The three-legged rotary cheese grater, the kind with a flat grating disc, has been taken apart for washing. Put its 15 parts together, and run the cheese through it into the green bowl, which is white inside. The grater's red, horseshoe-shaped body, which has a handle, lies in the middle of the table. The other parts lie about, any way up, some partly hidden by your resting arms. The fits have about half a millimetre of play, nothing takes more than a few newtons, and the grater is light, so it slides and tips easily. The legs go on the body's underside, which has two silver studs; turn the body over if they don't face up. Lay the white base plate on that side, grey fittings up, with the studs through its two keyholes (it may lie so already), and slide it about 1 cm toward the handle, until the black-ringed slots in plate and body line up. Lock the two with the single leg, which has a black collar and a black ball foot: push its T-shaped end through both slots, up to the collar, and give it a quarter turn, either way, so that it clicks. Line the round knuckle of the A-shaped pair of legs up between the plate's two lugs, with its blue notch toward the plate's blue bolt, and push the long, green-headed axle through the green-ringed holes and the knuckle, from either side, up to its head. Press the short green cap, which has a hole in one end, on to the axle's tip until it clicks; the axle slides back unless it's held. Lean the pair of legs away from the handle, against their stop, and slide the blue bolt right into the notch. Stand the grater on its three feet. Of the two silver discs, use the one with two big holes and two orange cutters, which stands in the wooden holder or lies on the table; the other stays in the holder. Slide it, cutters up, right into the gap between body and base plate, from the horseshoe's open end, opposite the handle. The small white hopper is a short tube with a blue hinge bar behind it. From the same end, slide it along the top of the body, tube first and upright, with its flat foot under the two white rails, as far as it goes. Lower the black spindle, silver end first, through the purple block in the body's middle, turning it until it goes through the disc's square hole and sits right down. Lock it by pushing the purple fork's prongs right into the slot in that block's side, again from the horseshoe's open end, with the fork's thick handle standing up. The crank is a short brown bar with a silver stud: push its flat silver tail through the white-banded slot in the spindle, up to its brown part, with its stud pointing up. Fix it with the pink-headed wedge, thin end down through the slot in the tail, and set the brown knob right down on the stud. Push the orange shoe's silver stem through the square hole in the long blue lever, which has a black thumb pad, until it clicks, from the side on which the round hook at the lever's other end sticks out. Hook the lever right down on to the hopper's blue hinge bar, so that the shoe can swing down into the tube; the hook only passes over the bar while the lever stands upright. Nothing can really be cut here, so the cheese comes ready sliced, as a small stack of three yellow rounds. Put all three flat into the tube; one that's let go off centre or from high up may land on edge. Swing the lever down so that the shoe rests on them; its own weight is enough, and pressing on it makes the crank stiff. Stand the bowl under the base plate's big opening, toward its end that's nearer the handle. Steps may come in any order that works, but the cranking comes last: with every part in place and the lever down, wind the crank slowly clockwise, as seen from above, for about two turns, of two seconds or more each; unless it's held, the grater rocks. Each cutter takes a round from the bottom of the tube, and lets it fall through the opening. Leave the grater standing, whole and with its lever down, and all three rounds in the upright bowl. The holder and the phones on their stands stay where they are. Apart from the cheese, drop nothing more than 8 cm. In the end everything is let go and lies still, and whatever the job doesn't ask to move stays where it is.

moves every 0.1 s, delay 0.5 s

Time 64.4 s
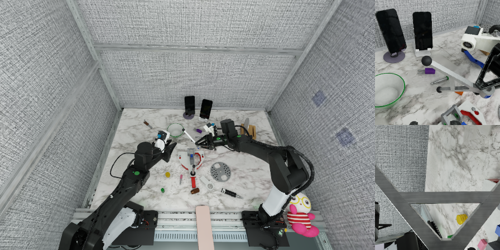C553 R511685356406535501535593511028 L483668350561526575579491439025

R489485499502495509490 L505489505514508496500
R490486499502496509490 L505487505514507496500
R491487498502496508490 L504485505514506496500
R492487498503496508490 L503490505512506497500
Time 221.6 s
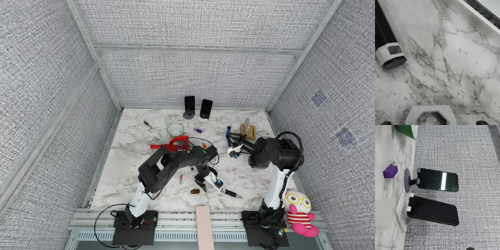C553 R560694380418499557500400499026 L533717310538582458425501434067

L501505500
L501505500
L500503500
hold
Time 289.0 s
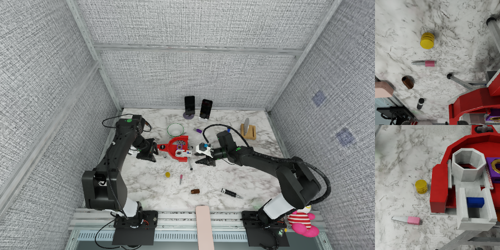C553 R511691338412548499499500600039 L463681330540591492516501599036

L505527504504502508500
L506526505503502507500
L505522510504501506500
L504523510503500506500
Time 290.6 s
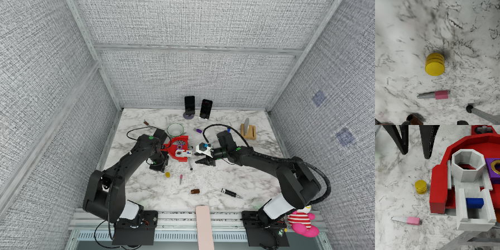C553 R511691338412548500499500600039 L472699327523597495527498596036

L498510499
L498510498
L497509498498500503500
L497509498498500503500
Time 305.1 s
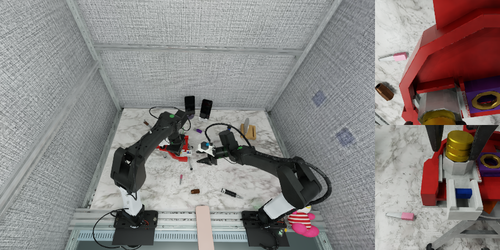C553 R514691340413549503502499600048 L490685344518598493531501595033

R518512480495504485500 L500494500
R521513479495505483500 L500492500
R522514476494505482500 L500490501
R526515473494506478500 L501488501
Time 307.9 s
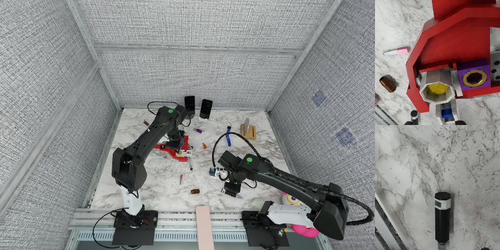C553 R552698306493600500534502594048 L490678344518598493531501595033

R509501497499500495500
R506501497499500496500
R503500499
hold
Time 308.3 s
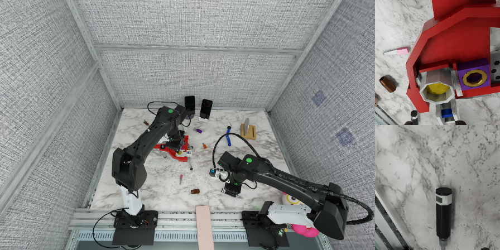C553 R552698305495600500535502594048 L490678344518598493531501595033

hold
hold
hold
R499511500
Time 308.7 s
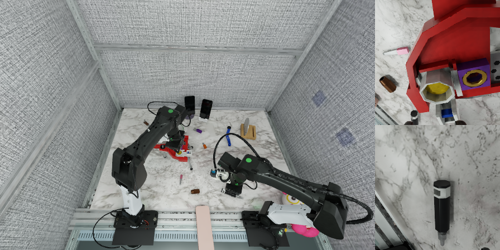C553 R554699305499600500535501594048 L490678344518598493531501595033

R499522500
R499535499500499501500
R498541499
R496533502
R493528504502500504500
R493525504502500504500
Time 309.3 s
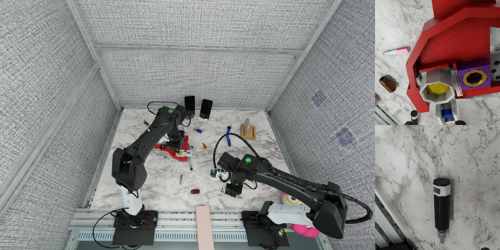C553 R555700305500600499535501594048 L490678344518598493531501595033

R495524502501500503500
R496520501
R496516501
R498514500
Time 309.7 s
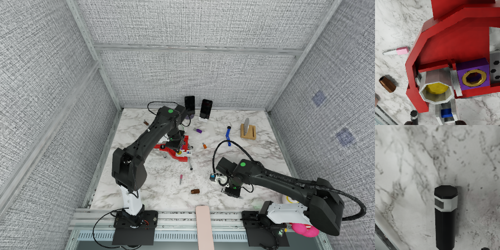C553 R555710304501600498535501594048 L490678344518598493531501595033

R499515499
R500515498
R500515498
R500514498
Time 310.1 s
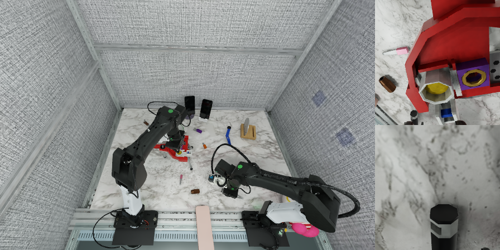C553 R554716305500600499535501594048 L490678344518598493531501595033

R500511498
R501508498
R501506497
R502505496
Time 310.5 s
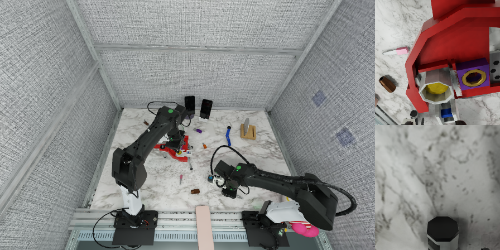C553 R554719305499600500535501594048 L490678344518598493531501595033

R502505496
R502505496
R502504497
R501502498
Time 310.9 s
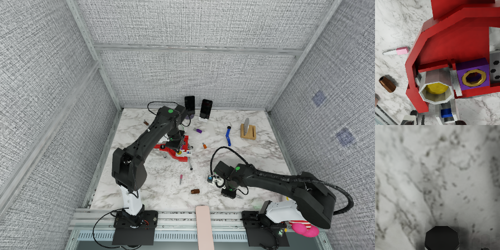C553 R553721305499600500535500594048 L490678344518598493531501595033

hold
hold
hold
R500500499500500501460
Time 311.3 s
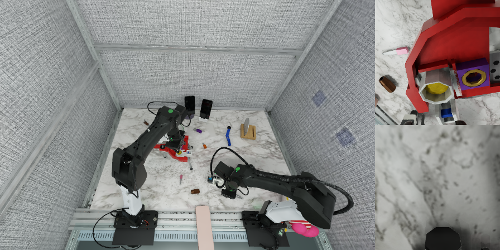C553 R554722305499600500535500594048 L490678344518598493531501595033

R500500499500500501460
R499500499500500501471
R499500500500500500480
R499499500500500500480
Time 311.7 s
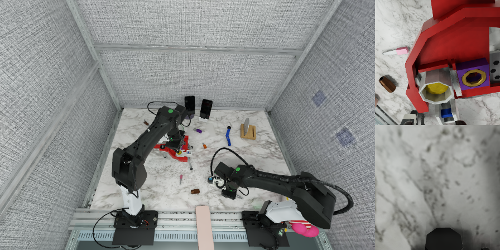C553 R554722305499600500535500594048 L490678344518598493531501595033

R499499500500500500480
hold
hold
hold
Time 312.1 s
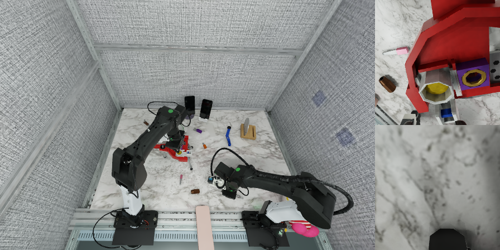C553 R554722305499600500535500594022 L490678344518598493531501595033

hold
R499493500 L497495501502502498500
R499487500500499501490 L495490502504504497500
R498476502 L490487503508509494500
R497468504502500501490 L486485504512513491500
R492463512505500502490 L484484503514514490500
R490462518508500501490 L487485503514514490500
R489463522510501501490 L491488505514514490500
R486465526513501501490 L493492506513514491500
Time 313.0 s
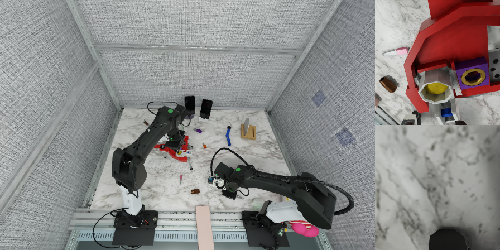C553 R554720304498600500535501594022 L489677345519598494535499594033

R485466529515502501490 L492492506512514491500
R484466532517502501490 L493490506513514491500
R488474527514503501490 L496491505511511492500
R487476529514503501490 L496490504511511492500
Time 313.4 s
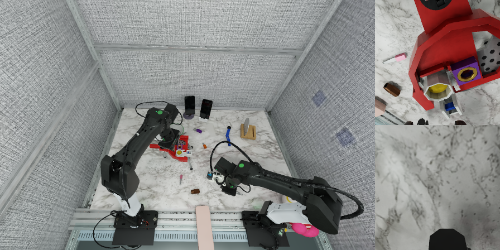C553 R549709308494600505535498594022 L483674345527596503545485588033

R485476532515504502490 L495490504512512492500
R478471538518504503490 L493490505513512491500
R481475533516504503490 L495490504511510493500
R479474534517504505490 L496489505512511492500
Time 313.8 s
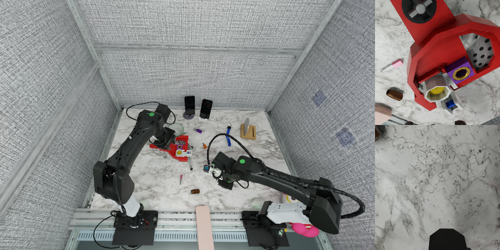C553 R543699315489598517536487593022 L480673346534594507553475581033

R478472535519505506490 L496489505513512492500
R473467540521506507490 L493490505513513491500
R469463543523507509490 L492488505515514490500
R468462544523508510490 L493487505516515490500
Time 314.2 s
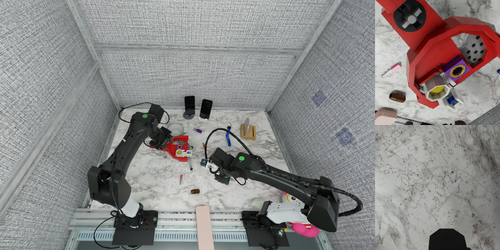C553 R538693322488595528538479590022 L477671346540591511558465574033

R471463542522508510490 L494487505515515490500
R470461541523509511490 L494486505516516489500
R469458542524509513490 L492486505517517488500
R474463536521508511490 L495488503515515490500
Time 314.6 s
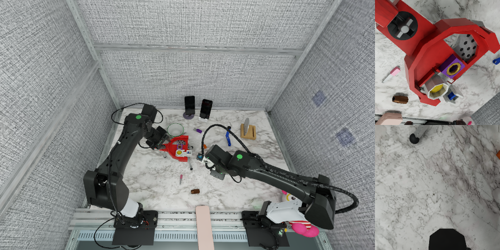C553 R532687328484590540541469586022 L474670347547587514562456565033

R474460536522509513490 L494487503517516490500
R473457536522511514490 L494486502518518489500
R469453537524512517490 L490485502518519487500
R468449538525513519490 L489486502518521486500
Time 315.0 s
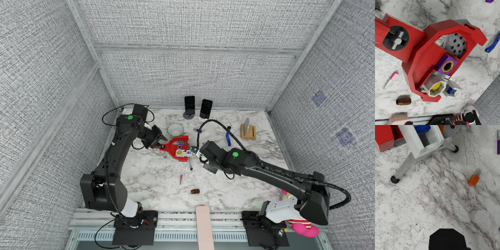C553 R523681336480582554548460578022 L470668349556581517564444552033

R469448537526514521490 L496490501513517489500
R469446536527515523490 L502490501510512492500
R471446534527516524490 L506490499508508495500
R473445532527517526490 L505489500506505496500
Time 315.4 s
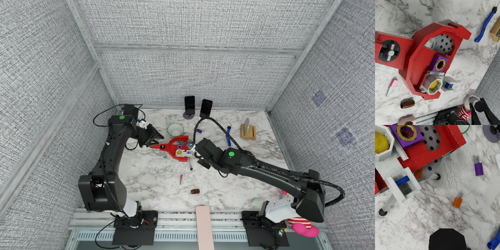C553 R516675342476572565555455570022 L465665350565573521565432535033

R478447528525517526490 L504490501505503497500
R482449524523517527490 L504491502504502497500
R486452520521516526490 L503493502503501497500
R488455518520516526490 L502495501
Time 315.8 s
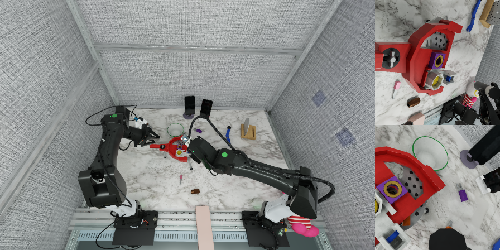C553 R507668349473556578567452557022 L463665350572567518564426522033

R490459515519515526490 L501497501
R492463513518515527490
R494467511517515527490
R497473509516515526490
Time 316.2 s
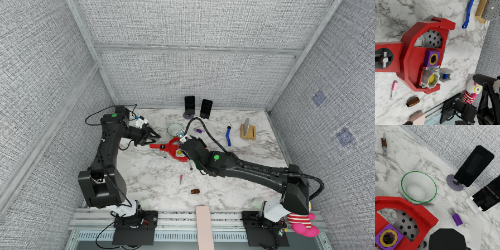C553 R500662353474539588579456543022 L464663350574565519563424518033

R500481507514514524490
R502486505512513522490
R504489504510512520490
R505490503509511519490
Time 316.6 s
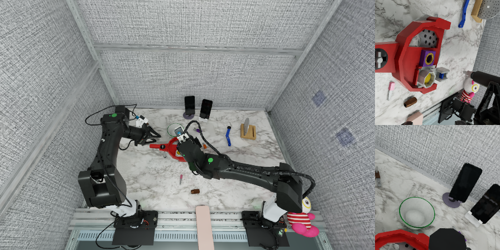C553 R495657355476523594589467531022 L464663350574564519562423517033

R506492503508510518490
R506494502508509516490
R505495502507509515490
R505496502507508514490
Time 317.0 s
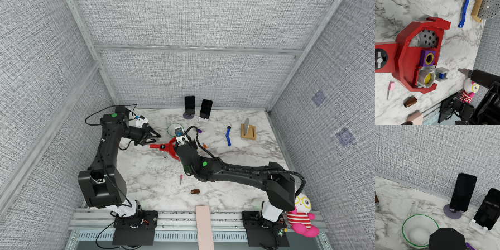C553 R493657356481513597595478522022 L464663350574564519562423517033

R505496502506508514490
R505497501505507513490
R504496501505507512490
R503497501505506511490
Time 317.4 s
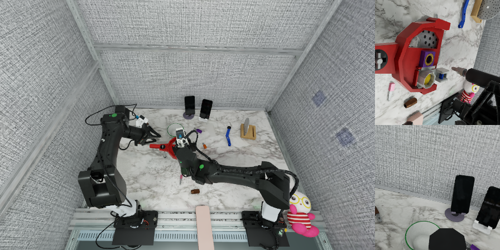C553 R492659356485508598598486516022 L464663350574564519562423517033

R502499501504506510490
R502500502504506509490
R501499502504505508490
R500498502504505508490
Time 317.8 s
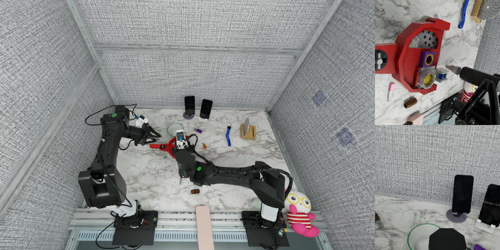C553 R492660356487504599599491513022 L464663350574564519562423517033

R499496502503504508490
R498495502503504507490
R498494502503504508490
R499491502504504508490
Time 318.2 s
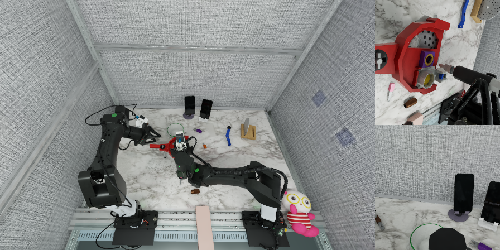C553 R490663356488503599599494512022 L464662350574564519562423517033

R501487502504505508490
R502487503504505508490
R503487503503504507490
R503487503503504507490
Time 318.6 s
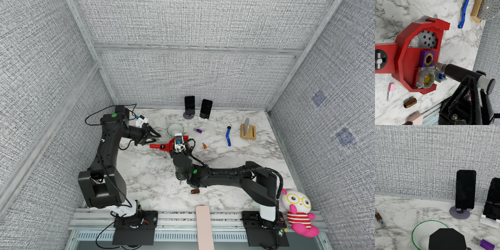C553 R489666356488504599599493512022 L464662350574564519562423517033

R503487503503504507490
R502488503503504507490
R502492502502503505490
R502496501501502503490
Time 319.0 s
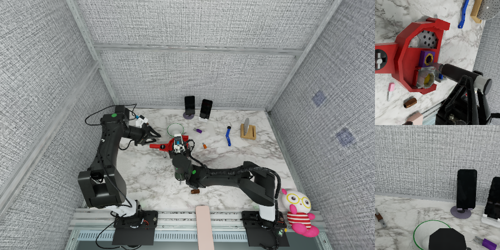C553 R489666356489503599599494512022 L464662350574564519562423517033

hold
hold
hold
hold
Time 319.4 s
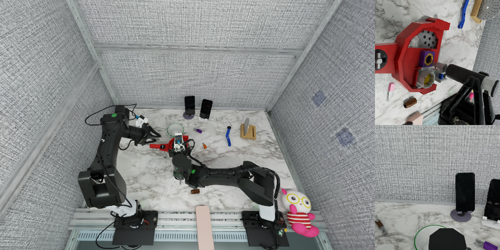C553 R489663356492500600600499508022 L464662350574564519562423517033

R500504502
R501506503501499500490
R501508504501499501490
R501509503
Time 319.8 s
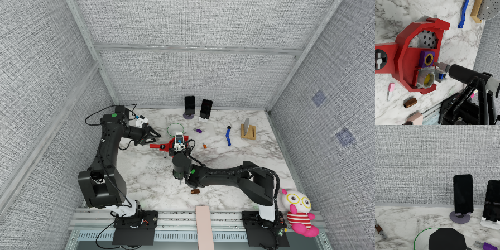C553 R489663356493500600600501507022 L464662350574564519562423517033

R502511502
R502510502
R502510502
R502509502500499497490
R502508502500499497490
R502508502499499496490
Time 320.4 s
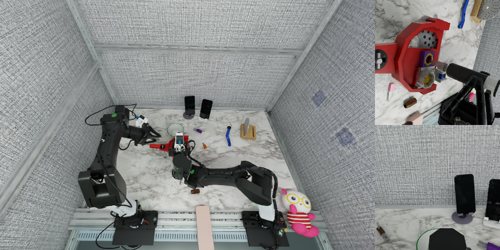C553 R489664356493498600600504507022 L464662350574564519562423517033

R503508502499499496490
R502507502499499496490
R502505501499499497490
hold
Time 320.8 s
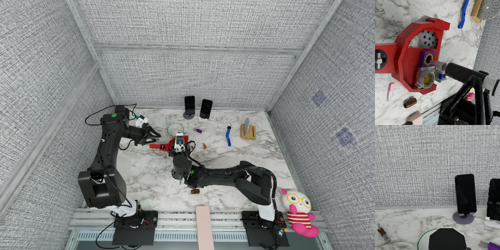C553 R489664356493497600600505507022 L464662350574564519562423517033

hold
hold
hold
hold
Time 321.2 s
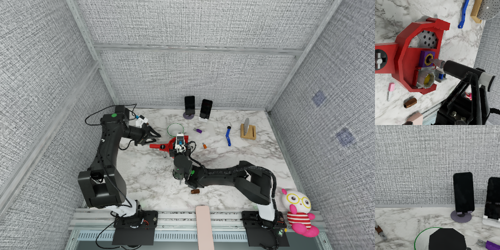C553 R490666357493498600600503507022 L464662350574564519562423517033

R500498500
R500498500
R500497500
R500497500
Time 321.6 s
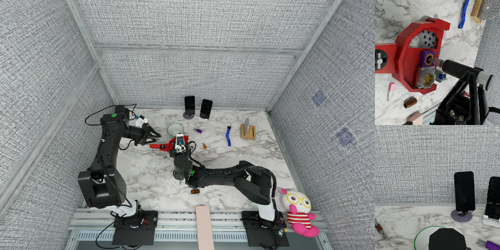C553 R490667357492499600600502508022 L464663350574564519562423517033

R500497500
R500497500
R500498499
R500499499
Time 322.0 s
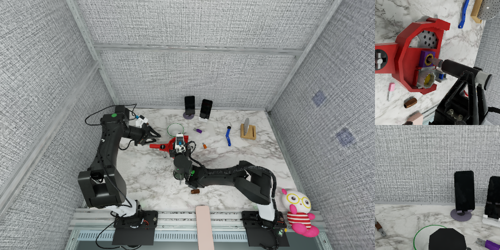C553 R490667357492499600600501508022 L464663350574564519562423517033

R499500500
R499501500
R499502500
R499505500
R499508500
R499510500
R499513500
R499514500
R499514500
R499513500
R499511500
R499511500
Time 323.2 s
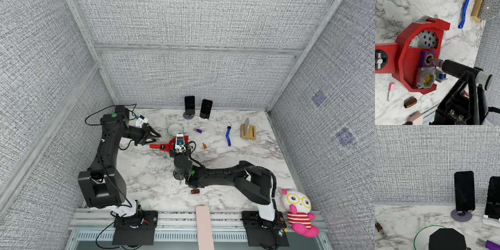C553 R490667357492499600600502508022 L464663350574564519562423517033

R499511500
R499510500
R499506500
hold
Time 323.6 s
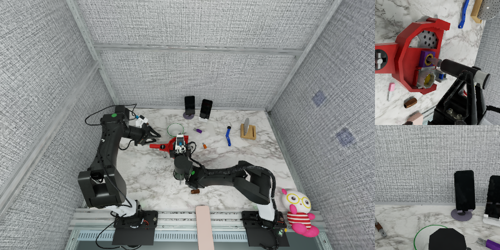C553 R490668357492499600600502508022 L464663350574564519562423517033

hold
hold
hold
hold
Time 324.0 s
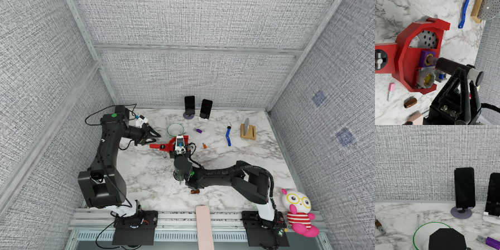C553 R490671357492499600600501508022 L464663350574564519562423517033

R500505500
R500509500
R500512500500501501490
R500511500
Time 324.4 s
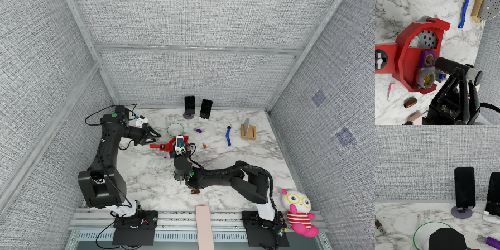C553 R490670357492499600600502508022 L464663350574564519562423517033

R500509500
R500511500
R500512500
R500514500
R499516499
R499513499
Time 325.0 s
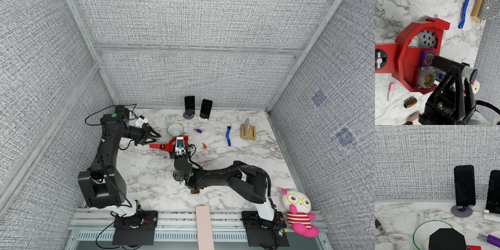C553 R490672357493498600600503507022 L464663350574564519562423517033

R499510500
R499510500
R498510500
R498510500
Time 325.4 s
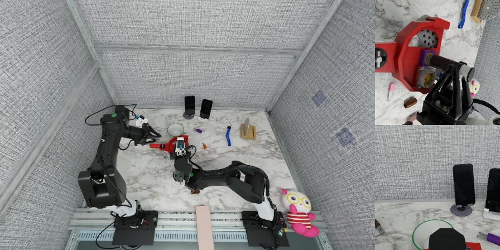C553 R490674357494498600600504506022 L464663350574564519562423517033

R499510500
R499510500
R499510500499499497490
R499510500499499497490
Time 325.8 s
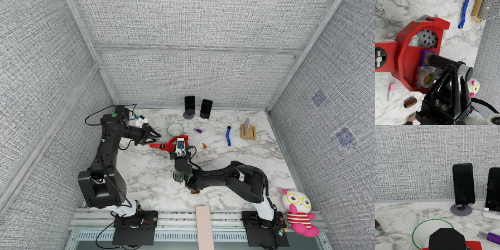C553 R490674357494497600600504506022 L464663350574564519562423517033

R499509500499499497490
R499509500498499497490
R499509500498499497490
R499509500498499497490
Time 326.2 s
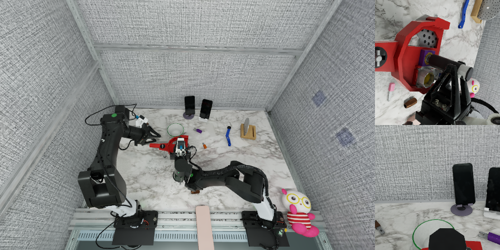C553 R490674357494497600600505506022 L464663350574564519562423517033

R499509500498499497490
R499509500498499497514
R499509500498499497514
R499509500498499497513
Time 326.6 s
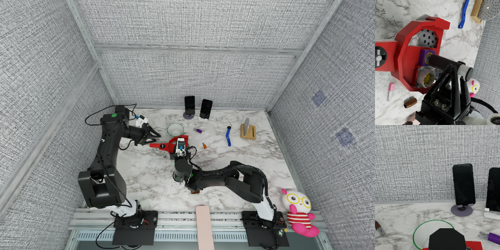C553 R490674357494497600600505506022 L464663350574564519562423517033

R500496500
R502497501
R502497501
R502496501
R502497501
R502497501
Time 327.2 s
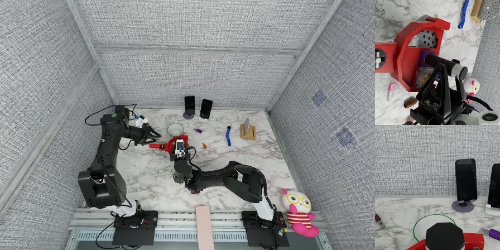C553 R489678357492498600600503508035 L464663350574564519562423517033

R502497501
R502497501
R502497501
R502497501
R502497501
R502497501
R502497501
R502497501
R502497501
R502497501
R501498501
R500500501500500500500
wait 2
R500497495
R499494489
R500490481
R503485475
R505479466
R509469463501502503500
R514460472501503505500
R517454483501503507500
R520453494501504508500
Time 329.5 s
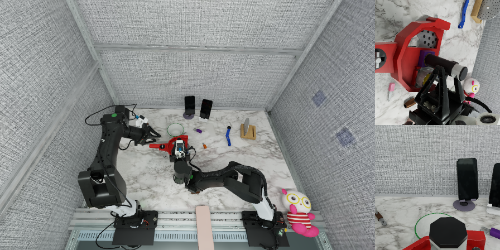C553 R488680353489500599599500511035 L464662350574564519562423517033

R523456499501504508500
R522460499500503507500
R522461500500501506500
R520460501500500506500
